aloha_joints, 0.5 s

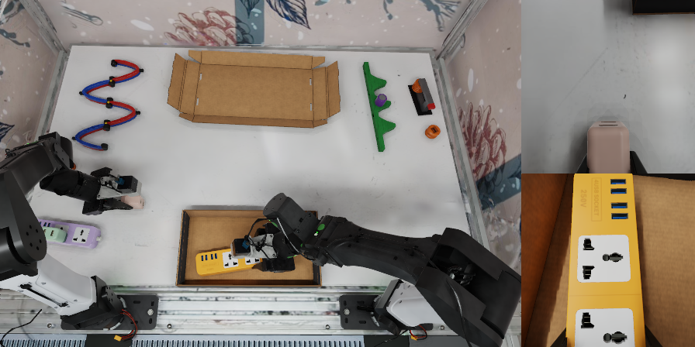R joints 54 88 35 -8 -25 -38, 122 -12 26, -10 61 -79, 99 14 -2, 48. L joints 20 102 55 -56 33 114, 251 296 31, -1 -57 -82, -100 1 0, 26. Camera -12 -4 847, 38 -2 -92, 0 -100 2
[0.351, 1.778, 0.962, -0.976, 0.571, 1.993, 0.28, 0.948, 1.530, 0.608, -0.139, -0.443, -0.660, 0.52]

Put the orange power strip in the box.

[0.351, 1.778, 0.962, -0.976, 0.571, 1.993, 0.00, 1.004, 1.557, 0.667, -0.133, -0.446, -0.674, 0.05]
